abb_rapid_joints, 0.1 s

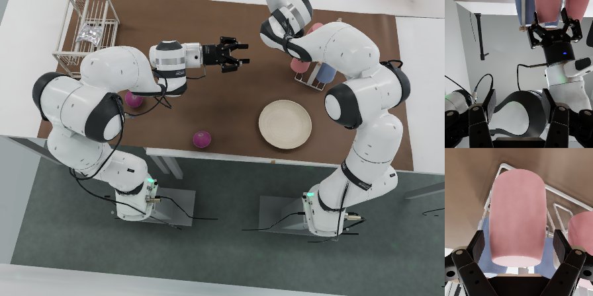R joints 21 23 3 -95 -26 97 -62, 570 -264 131, -9 -51 -85, 99 5 -14, 83. L joints -15 -3 -15 -137 -115 113 -41, 450 -21 267, 12 -99 0, 99 12 0, 61. Camera -217 21 1193, 31 2 -95, 8 -100 1
T_ROB_R: MoveAbsJ [21.3,22.6,3.4,-94.5,-26.5,96.8,-61.6], vmax, fine, tool0;
T_ROB_R: g_MoveTo 82.5;
T_ROB_L: MoveAbsJ [-15.3,-2.9,-15.4,-137.5,-114.6,112.8,-40.7], vmax, fine, tool0;
T_ROB_L: g_MoveTo 61.2;

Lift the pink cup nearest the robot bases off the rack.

T_ROB_R: MoveAbsJ [21.5,21.8,3.3,-95.7,-28.3,97.2,-60.3], vmax, fine, tool0;
T_ROB_R: g_MoveTo 82.6;
T_ROB_L: g_MoveTo 61.6;
